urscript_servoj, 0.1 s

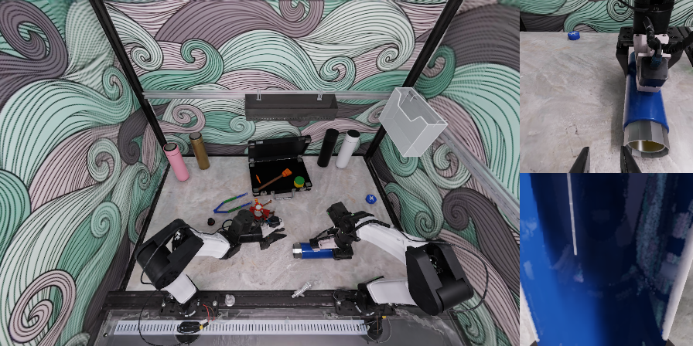R joints 20 79 38 -50 0 -73, 181 -241 33, 0 1 -100, 100 2 0, 65. L joints -43 92 27 43 33 16, 217 -26 115, 19 -93 -32, -98 -18 -6, 23. Camera -131 56 876, 65 0 -76, 0 -100 -1
servoj([0.3453, 1.3789, 0.6590, -0.8677, -0.0081, -1.2744]) # right
rq_move(88) # right
servoj([-0.7577, 1.6113, 0.4719, 0.7450, 0.5827, 0.2800]) # left
rq_move(194) # left

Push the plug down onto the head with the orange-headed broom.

rq_move(126) # right
servoj([-0.6897, 1.4956, 0.5965, 0.3323, 0.5896, 0.3251]) # left
